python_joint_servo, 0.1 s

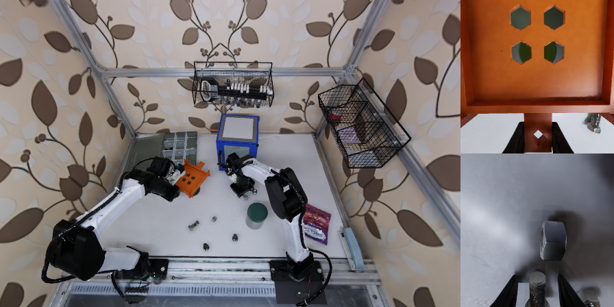R joints 32 121 87 -57 1 -7, 330 -101 14, -1 -1 -100, 63 -77 1, 41. L joints -19 78 59 -53 4 11, 275 200 118, 27 -17 -95, -51 -86 1, 26. Camera -127 -61 895, 63 2 -78, 1 -100 -2
right.servo_j([0.554, 2.106, 1.521, -1.003, 0.018, -0.129])
right.gripper.move(0.041)
left.servo_j([-0.332, 1.358, 1.025, -0.925, 0.072, 0.192])
left.gripper.move(0.026)

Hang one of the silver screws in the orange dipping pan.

right.servo_j([0.554, 2.104, 1.521, -1.004, 0.012, -0.129])
right.gripper.move(0.040)
left.gripper.move(0.000)
